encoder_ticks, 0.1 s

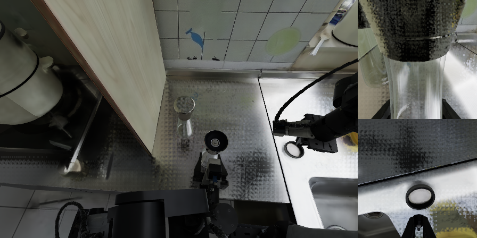R joints -23 93 67 -59 0 -104, 277 -348 278, 8 -3 -100, 98 -16 9, 12. L joints -80 127 34 78 -77 -15, 219 -70 242, 100 -5 -6, -5 -100 0, 55. Camera 61 0 747, 51 7 -86, 8 -100 -3
1786,3104,2809,1376,2048,867,12,1138,3498,2435,2938,1172,1882,55

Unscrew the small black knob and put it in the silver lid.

1750,3150,2775,1459,2047,903,10,1138,3498,2435,2938,1172,1882,15
